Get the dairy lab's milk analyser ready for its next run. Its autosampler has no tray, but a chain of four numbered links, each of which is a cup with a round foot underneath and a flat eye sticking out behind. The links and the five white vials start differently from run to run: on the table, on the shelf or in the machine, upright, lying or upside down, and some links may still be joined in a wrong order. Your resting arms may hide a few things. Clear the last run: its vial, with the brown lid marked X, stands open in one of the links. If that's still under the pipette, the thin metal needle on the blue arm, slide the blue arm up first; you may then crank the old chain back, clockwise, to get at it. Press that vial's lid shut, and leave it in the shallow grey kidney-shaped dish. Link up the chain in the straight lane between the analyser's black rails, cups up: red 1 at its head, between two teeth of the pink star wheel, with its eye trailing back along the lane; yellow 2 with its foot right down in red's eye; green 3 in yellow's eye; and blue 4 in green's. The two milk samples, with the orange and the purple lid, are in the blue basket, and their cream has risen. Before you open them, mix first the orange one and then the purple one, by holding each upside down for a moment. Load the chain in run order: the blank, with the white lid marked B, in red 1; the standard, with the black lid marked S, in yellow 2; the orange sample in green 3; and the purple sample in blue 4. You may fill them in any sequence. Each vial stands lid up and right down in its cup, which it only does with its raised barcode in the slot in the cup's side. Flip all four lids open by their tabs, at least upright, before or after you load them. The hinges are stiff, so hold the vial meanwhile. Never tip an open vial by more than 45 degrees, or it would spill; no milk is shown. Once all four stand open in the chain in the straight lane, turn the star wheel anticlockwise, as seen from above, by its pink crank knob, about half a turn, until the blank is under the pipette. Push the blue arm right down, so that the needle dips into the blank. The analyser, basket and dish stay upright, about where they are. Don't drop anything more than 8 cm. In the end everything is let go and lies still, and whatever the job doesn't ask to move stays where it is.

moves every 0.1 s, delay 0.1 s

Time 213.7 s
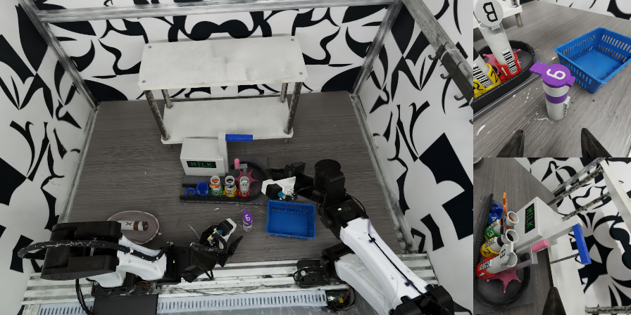C559 R518681349421526555514419558000 L495718314564539566571503430055

R494476494527474502500 L505496503502494494500
R488466483523481503500 L498492504502495494500
R492471486517488502500 L497494503501496495500
R495481490511492501500 L496496503501497497500
R497485492508494501500 L496498502501497498500
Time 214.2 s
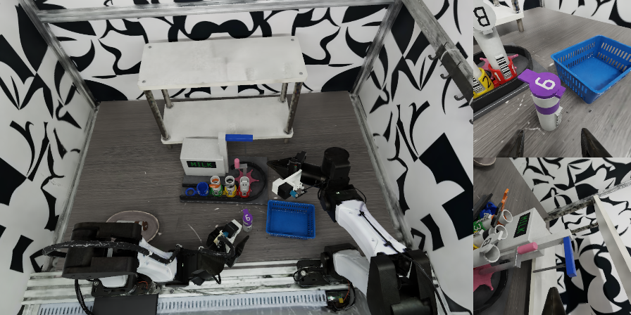C559 R518680351410515541504409542000 L498718314563535569574502432055

R498488495505496501500 L496500501
R499492498503498501500 L496502501
R500495500 L496503501
R501497501 L496504500
L497503500
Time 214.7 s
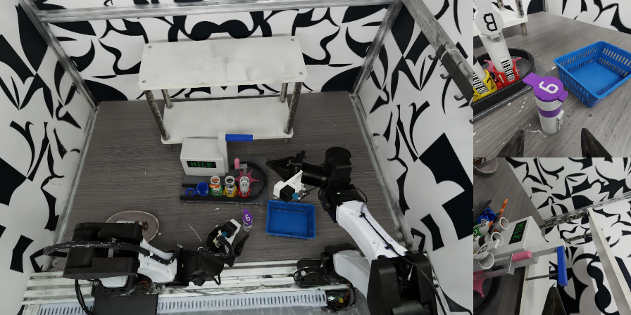C559 R517676349408511537503407536000 L498717315562533571575500434055

L498503500
L499502500
R501502501
R500502501
R500502501
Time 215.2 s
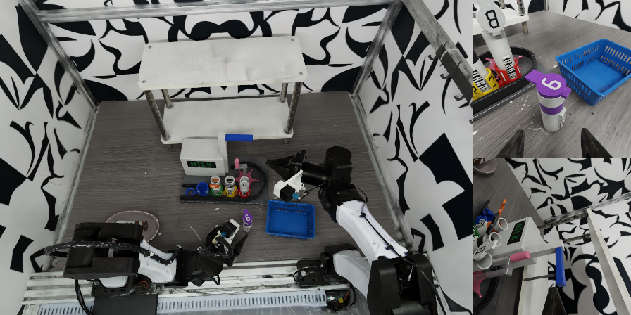C559 R517676349408511537503407536000 L497718315562533571575501434055

R501502501
R501502501
R500502501
R500502501
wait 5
L510503507500503500500
L521506514500505499500
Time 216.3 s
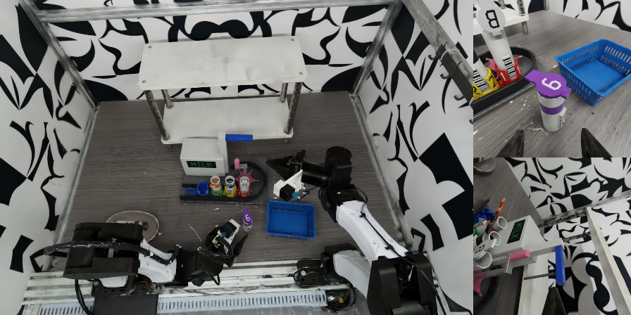C559 R518676350408511538504407536000 L497718315562534571575501434055

L525508520500504499500
L529503522500502497500
L526496516501502495500
L521494512501502495500
L513493507501502496500
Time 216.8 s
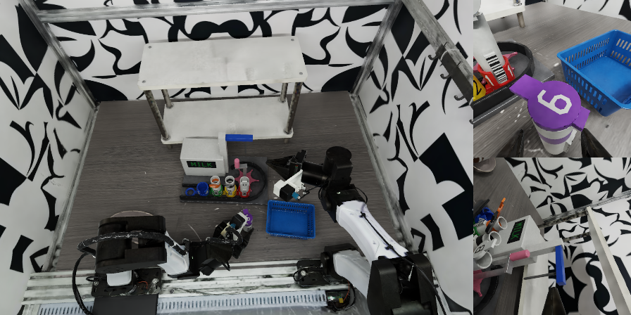C559 R518676350408511538504407536000 L503724322561537570575502433055

L510492504501501497500
L509491503501501497500
L509491502501501497500
L508492502501501497500
L507492502501500497500
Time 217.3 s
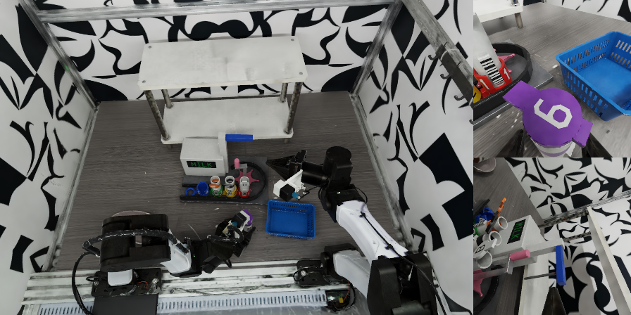C559 R518676350408511538504407536000 L504724323562536569574501433055

L506493502
L504495502
L501497502
hold
hold
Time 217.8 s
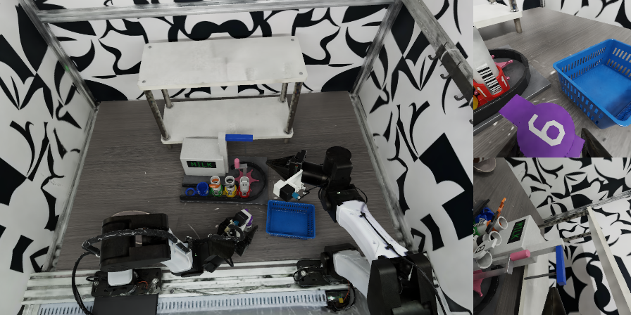C559 R518676350408511538504407536000 L506723323563534570574500433055

hold
hold
L500500500500500500463
L500500500500500500463
L500500499500500500479
L500500500500500500486
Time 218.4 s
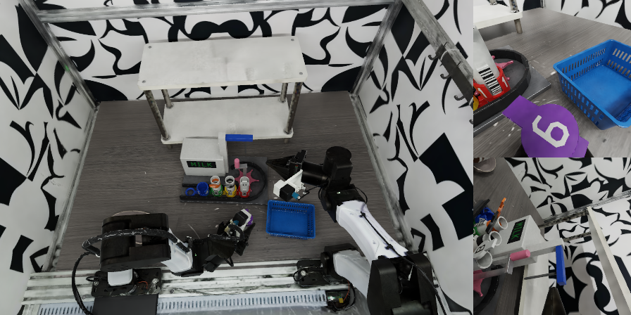C559 R518676350408511538504407536000 L506722323563534570574500433033

L500500500500500500486
L500500500500500500486
L500488500
L500475500
L500451497511503501490
L501432495521506501490
L489432481534512505490
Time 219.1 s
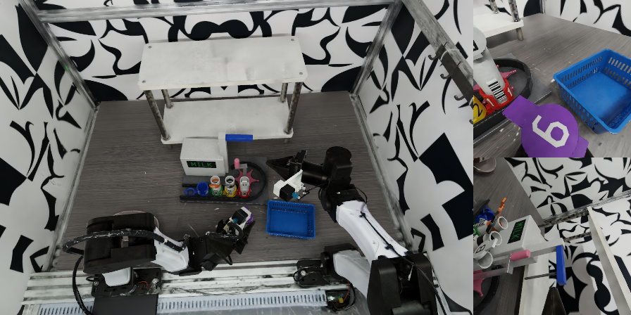C559 R518676350408511538504407536000 L506714323564531570573502432033

L474440468544516511490
L461444468552515513490
L457435478557513511490
L457423495558507504490
L458417502558504500490
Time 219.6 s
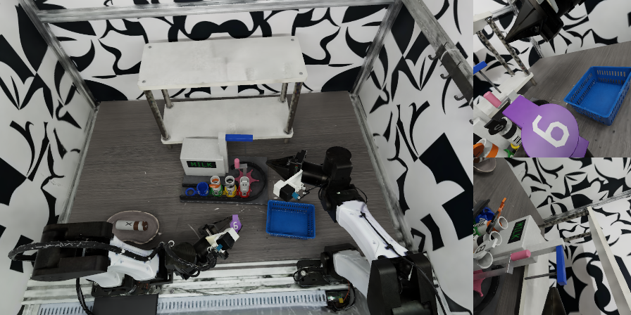C559 R518676350408512538504407536000 L494694315576505565555549433032

L457417509558498499490
L457421508558496499490
L458425503558493501490
L459430499558491504490
L461438491558490508490
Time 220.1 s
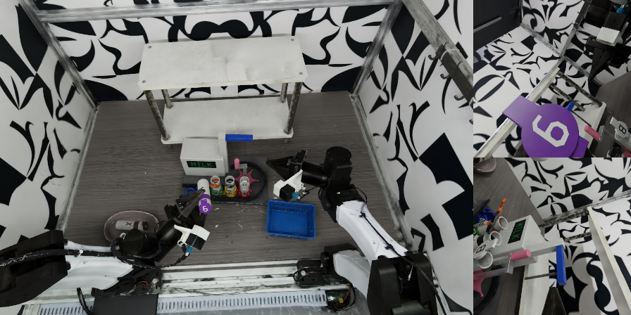C559 R518676350408512538504407536000 L475665323569462562559580484033

L462443486557488512490
L467453480556486518490
L472461477555485522490
L480471478551483528490
L484479479548482532490
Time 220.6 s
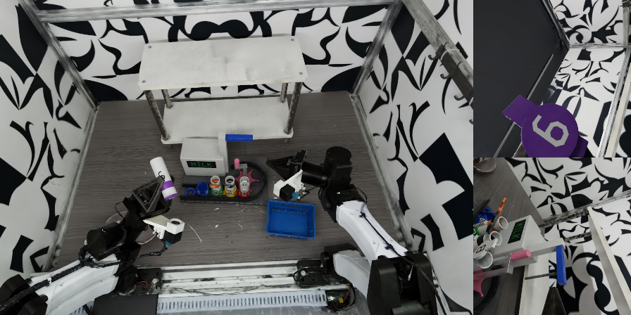C559 R518676350408512538504407536000 L456643322563434541540573556033

L489490480542481537490
L492498482537480541490
L495506487529480542490
L495511492522479542490
L494512498513479536490
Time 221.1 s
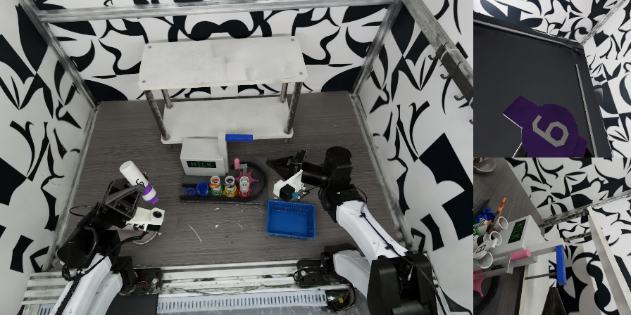C559 R518676350408512538504407536000 L447636316578447533485535592033

L492510501508480529490
L496508503502489518490
L499508505497496509490
L501506505494500502490
L500502504494501499490
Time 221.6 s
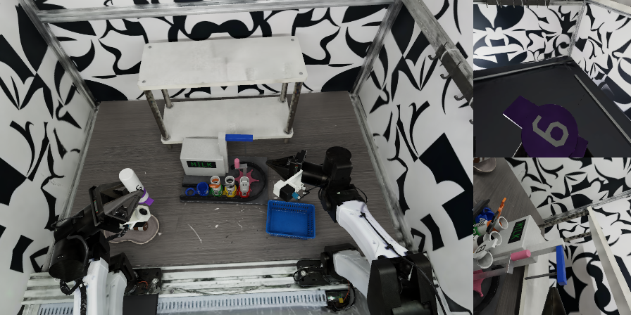C559 R518676350408512538504407536000 L445638315583466545456512589033

L499500503495501498490
L499499503496501498490
L499498503496500498490
L499498502497500498490
hold
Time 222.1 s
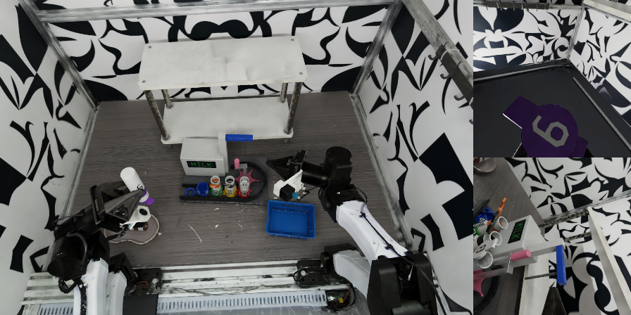C559 R518676350408512538504407536000 L445639316583468546457514589033

hold
hold
hold
hold
L503503506481507487490
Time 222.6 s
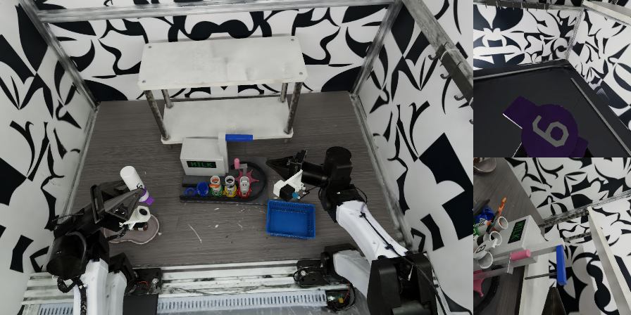C559 R518676350408512538504407536000 L445639316583468546457516589033

L505506513461515475490
L510516521444519469490
L509526530433518469490
R499494497506497500500 L513535529431516475490
R497487495512495500500 L516539525432514481490
